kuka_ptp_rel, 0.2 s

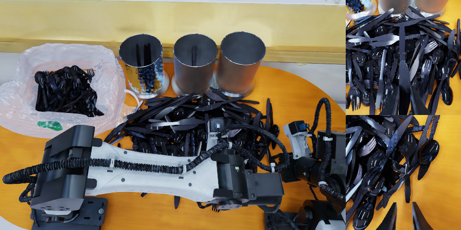R joints 2 33 14 -40 -18 -4, 169 -252 50, 48 32 -81, 25 -94 -23, 23. L joints -85 114 91 -65 -40 -89, 142 -63 125, 65 4 -76, 7 -100 2, 17. Camera -67 0 729, 46 7 -88, 8 -100 -3

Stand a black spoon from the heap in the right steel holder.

R: PTP_REL {A1 6.03, A2 3.46, A3 -3.39, A4 7.36, A5 4.88, A6 3.86}
R: GRIP(23.6)
L: PTP_REL {A1 6.82, A2 -3.39, A3 4.81, A4 -4.17, A5 5.49, A6 -1.76}
L: GRIP(11.8)
